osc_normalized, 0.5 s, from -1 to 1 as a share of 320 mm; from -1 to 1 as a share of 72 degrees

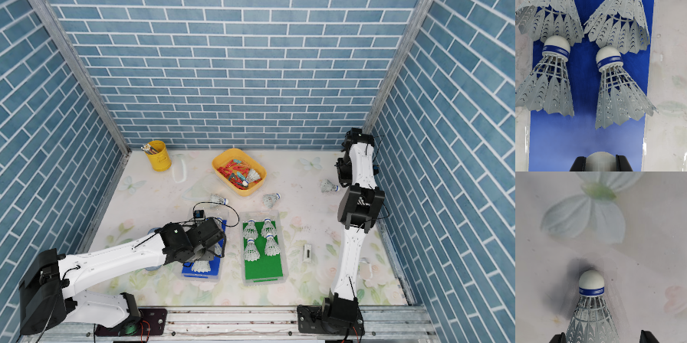R 491 -432 93, 10 -9 -99, -99 7 -10, 48. L 195 102 105, 40 -2 -92, 0 -100 2, 18. Camera -121 -67 881, 64 -1 -77, 0 -100 1

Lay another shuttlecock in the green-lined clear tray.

[0.031, 0.000, -0.129, 0.001, 0.005, -0.001, 0.21, 0.006, -0.017, -0.111, -0.002, 0.002, -0.002, 0.63]
